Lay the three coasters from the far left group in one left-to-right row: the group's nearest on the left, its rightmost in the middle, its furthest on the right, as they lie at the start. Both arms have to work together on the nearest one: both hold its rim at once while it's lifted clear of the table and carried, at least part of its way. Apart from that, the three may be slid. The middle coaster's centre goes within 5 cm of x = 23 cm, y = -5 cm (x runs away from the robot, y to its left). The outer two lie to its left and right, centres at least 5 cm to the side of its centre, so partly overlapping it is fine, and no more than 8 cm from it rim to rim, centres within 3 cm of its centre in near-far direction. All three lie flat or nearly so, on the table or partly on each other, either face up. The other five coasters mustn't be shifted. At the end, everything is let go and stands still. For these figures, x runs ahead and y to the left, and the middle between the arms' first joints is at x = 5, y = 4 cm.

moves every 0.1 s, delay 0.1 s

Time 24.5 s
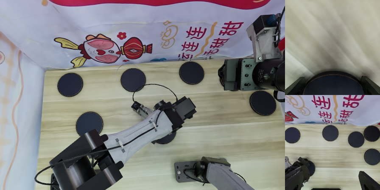C574 R560599293496589546600501508092 L511675268489599508558500581093

L501469507500496493500
L499459509501497493500
L503454505503500494500
L509451502505503495500
L512460502505503494500
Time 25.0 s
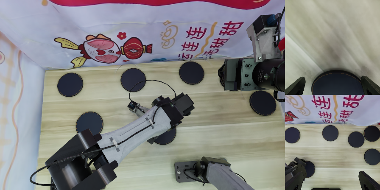C574 R560599293496589546600501508092 L508669266485599502556506583093

L512470504505502494500
L510476505505502494500
L509477505505501494500
L509478505505501494500
L509478505505501494500
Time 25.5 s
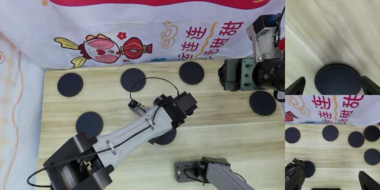C574 R560599293496589546600501508092 L509666266486599503556506582093

L508480504505501494500
L504486503504501496500
L501494502
hold
hold
